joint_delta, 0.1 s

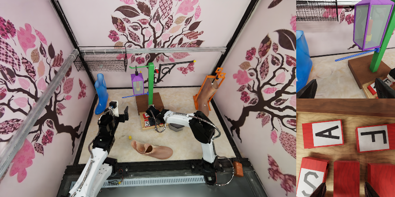R joints 49 117 81 -32 14 32, 334 14 51, 42 11 -90, 24 -97 -1, 53. L joints -13 41 33 1 -3 0, 304 243 297, 98 -17 -14, -17 -99 0, 89. Camera -137 84 911, 64 -3 -77, -4 -100 0

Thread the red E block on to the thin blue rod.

R501511480525500501501 L500500500500500500501
